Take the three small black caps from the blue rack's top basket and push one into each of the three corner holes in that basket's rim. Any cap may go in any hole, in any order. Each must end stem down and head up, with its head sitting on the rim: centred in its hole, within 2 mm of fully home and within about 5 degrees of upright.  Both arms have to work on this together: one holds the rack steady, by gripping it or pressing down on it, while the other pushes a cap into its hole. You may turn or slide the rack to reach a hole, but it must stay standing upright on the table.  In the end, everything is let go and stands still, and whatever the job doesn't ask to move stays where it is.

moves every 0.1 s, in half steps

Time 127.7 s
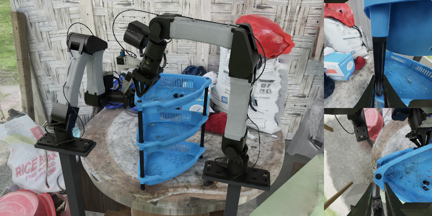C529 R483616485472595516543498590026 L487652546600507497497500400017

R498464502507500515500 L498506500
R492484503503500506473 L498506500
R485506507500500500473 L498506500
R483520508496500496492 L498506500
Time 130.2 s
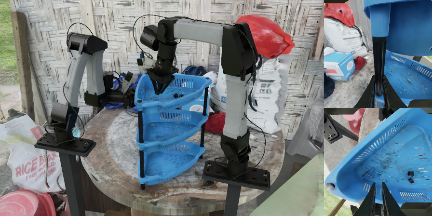C529 R501625506486598515567499574018 L487652546600507497497500400017

R617530580487532487511 L498506500
R609540577485530485508 L498506500
R579534554487520487506 L498506500
R557518538493512491500 L498506500
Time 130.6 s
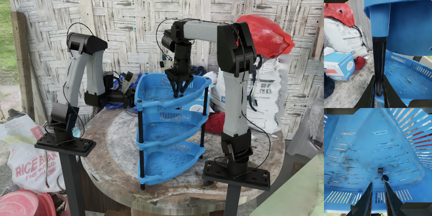C529 R518632518496600508580499560028 L487652546600507497497500400017

R528498519 L498506500
R511486509 L498506500
R506484505 L498506500
R504484504 L498506500
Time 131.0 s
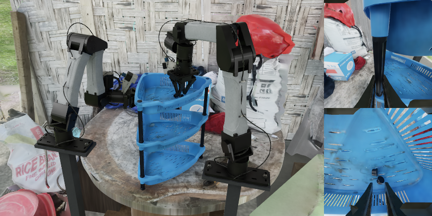C529 R519633519497600506581499559028 L487652546600507497497500400017

R504484504 L498506500
R504484504 L498506500
R504486504 L498506500
R504488504 L498506500
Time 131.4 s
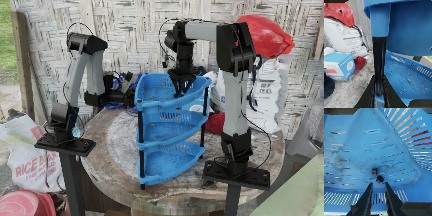C529 R520632520497600507580498560028 L487652546600507497497500400017

R502490502 L498506500
R502492500 L498506500
R502494500 L498506500
R500496500 L498506500
R500496500 L498506500
R500496500 L498506500
R500496498 L498506500
R500496498 L498506500
R500496500 L498506500
L498506500
L498506500
L498506500
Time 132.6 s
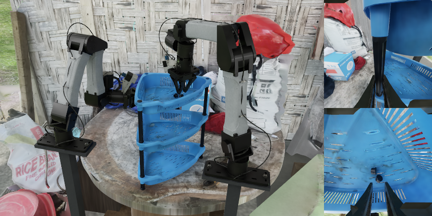C529 R520631520497600508580498560028 L487652546600507497497500400017

L498506500
L498506500
L498506500
L498506500
R500512502496502498500 L498506500
R502524504492502495500 L498506500
R502534504490502495500 L498506500
R502542504487502493500 L498506500
R502542502487502493500 L498506500
